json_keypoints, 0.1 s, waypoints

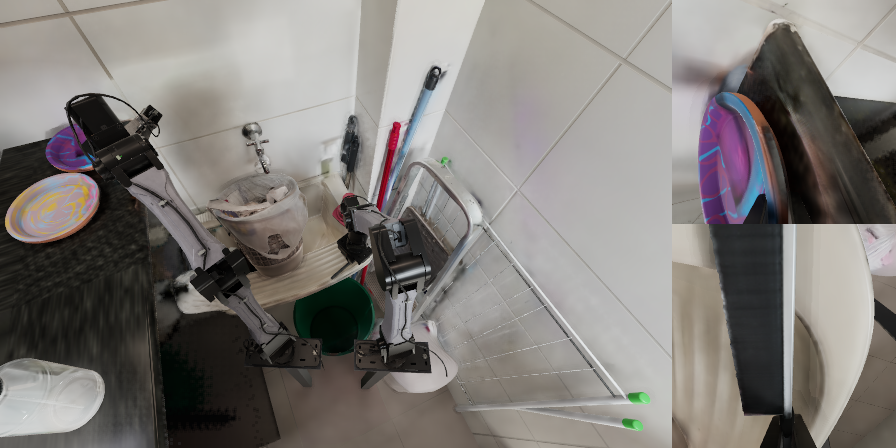R 290 -37 13, -7 8 -99, -71 -71 -1, 6. L 330 502 450, 57 65 -51, -8 -57 -82, 12. Camera -150 3 939, 53 1 -85, 3 -100 0
{"right": {"points": [298.3, -46.9, 132.8, 299.5, -28.0, 13.6, 281.0, -46.5, 13.4]}, "left": {"points": [262.1, 424.6, 511.0, 328.8, 493.3, 436.9, 331.4, 511.5, 463.2]}}

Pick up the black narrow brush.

{"right": {"points": [296.6, -47.8, 170.6, 295.5, -31.0, 51.3, 281.3, -45.1, 51.2]}, "left": {"points": [255.6, 417.3, 528.8, 326.7, 494.1, 469.2, 327.3, 504.3, 486.4]}}
